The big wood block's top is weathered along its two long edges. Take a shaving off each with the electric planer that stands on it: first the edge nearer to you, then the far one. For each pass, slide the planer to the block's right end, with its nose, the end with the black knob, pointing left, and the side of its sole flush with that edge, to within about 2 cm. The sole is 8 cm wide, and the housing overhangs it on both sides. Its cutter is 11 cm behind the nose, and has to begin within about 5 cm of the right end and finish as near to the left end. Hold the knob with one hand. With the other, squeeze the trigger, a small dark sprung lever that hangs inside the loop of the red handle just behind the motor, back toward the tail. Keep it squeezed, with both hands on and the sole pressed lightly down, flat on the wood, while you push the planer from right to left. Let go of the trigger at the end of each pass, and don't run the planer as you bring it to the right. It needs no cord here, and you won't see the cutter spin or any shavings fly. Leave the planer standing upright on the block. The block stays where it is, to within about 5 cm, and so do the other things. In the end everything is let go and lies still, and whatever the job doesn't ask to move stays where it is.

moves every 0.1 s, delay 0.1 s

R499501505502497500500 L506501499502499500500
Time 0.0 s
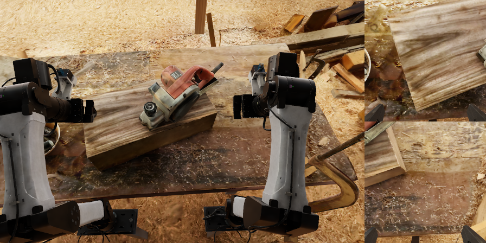C557 R552630350497588547600501504095 L417628348499587549600501500095

R499502509505494500500 L512503499504499501500
R497504518509489500500 L523505498507497501500
R494504526514484500500 L529502498512495502500
R493500531518481500500 L530500500515493502500
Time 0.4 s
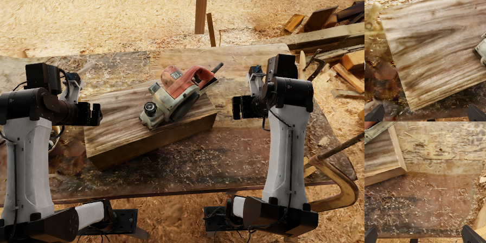C557 R551632353494588548600502509095 L423632346499587550600502498095

R492497534520479500500 L528499503516490501500
R491494536522478500500 L524498507517488501494
R489494536523478500500 L523499509517487501494
R488494536523477500500 L521499510518487501495
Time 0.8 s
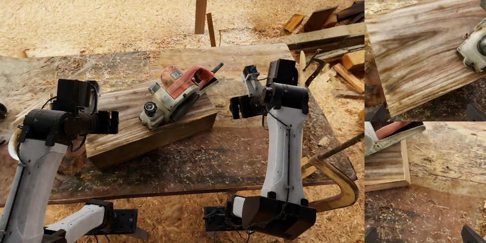C557 R550636361484581557596501526095 L436634344497581559600505499091

R487493536523477500500 L520497510518486501500
R487491536523477499494 L518496511519486500500
R487494536522477500494 L518495511519486500500
R487497535522477500500 L516496511519486499500
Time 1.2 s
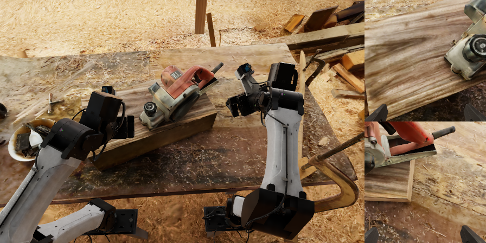C557 R546637369471570565589495544091 L446637345492573568600508503088

R486498534521477500500 L516495511519486499500
R485497532522477500500 L516497512519486499494
R484496532522477500500 L516498513519487500494
R484496530522477500500 L516499514518487500495
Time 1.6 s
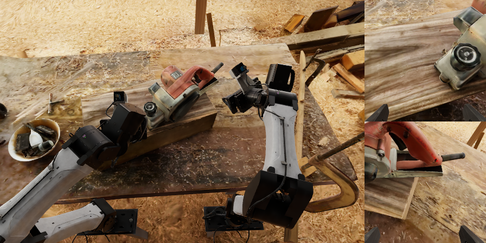C557 R543640378458559568579488560089 L454639347487563576599508510084

R484496530522477500500 L515498514518488500500
R483497529522477501500 L515497514519488499500
R482497527521477501500 L514498513518489499500
R481498525521477501495 L514498513518490500500
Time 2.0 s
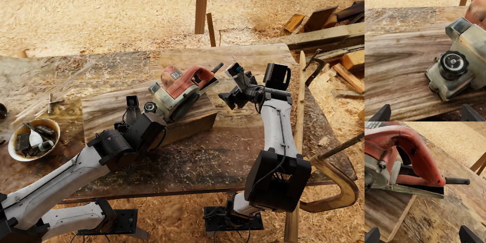C557 R539641387444548568566477571089 L461642350480552583598509518081

R480497524521477501494 L514498513518490500500
R479495524522477500495 L513498514518490500495
R479491523522478500500 L512498513517491500495
R482487517519482500500 L507496510515492499500
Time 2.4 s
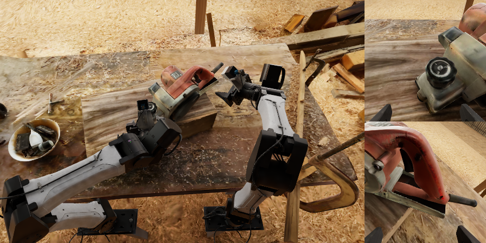C557 R535646395431538562553468579083 L467644353475541588597508524077

R484486514517484500500 L505495509513493499500
R485487511515485501500 L504494508512494499500
R485490511513486501500 L504496507511495500500
R487494509511488501500 L503498505509496501500
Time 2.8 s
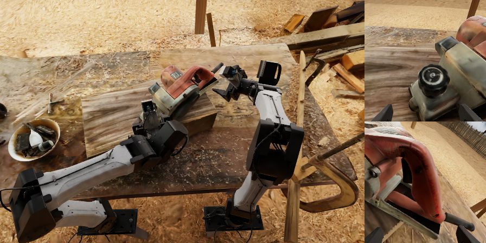C557 R532645399424530557542457580083 L469644356471532590596505529076

R488494507509490501500 L502498504507496501500
R489493506509490501500 L502498504507496502500
R489493507509490501500 L502499504506496502500
R489494507508490501500 L503499504506496503500
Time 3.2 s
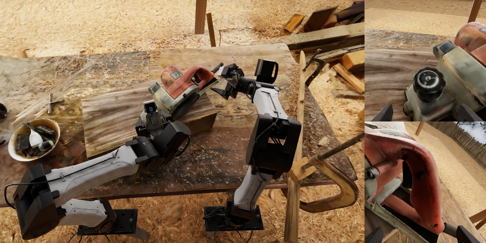C557 R530645402420527553536451580083 L471645357469528591595502531076

R490495505506492501500 L501499503505497503500
R492495502505494502500 L500498501504498502500
R494495500503495502500 L498498500503498502500
R495495500503496502500 L498497499503498502500
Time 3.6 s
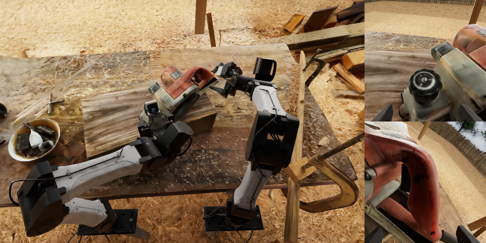C557 R528645403417525550533448579083 L472645359468525592595502532076

R495496500502496502500 L497498499502498502500
R495497500501496502500 L497499499502498503500
R496498500501497501500 L497500499501498502500
R497498500
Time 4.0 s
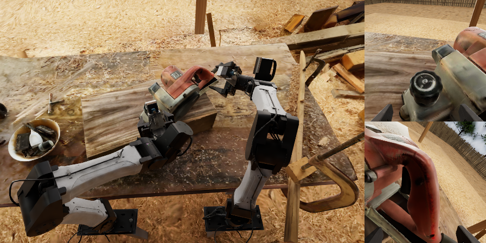C557 R528644403416523549531447579083 L471644358467523592594502533076

R498498499
hold
hold
hold
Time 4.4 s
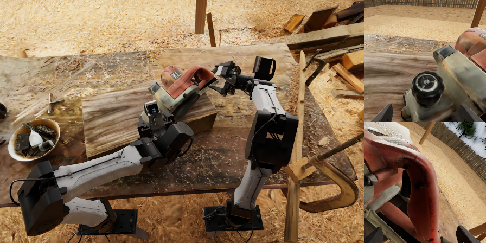C557 R527644403415522548530446579083 L471644358466522591594503534076

hold
hold
hold
hold
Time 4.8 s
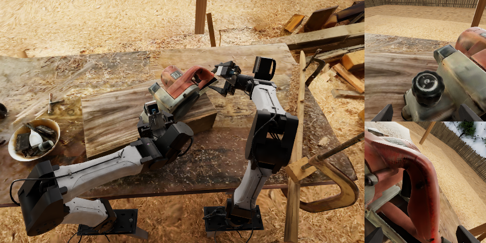C557 R527644403415522548530447579083 L471645358466522591594503534076

hold
hold
R492503506 L500503507
R483506511 L498507514
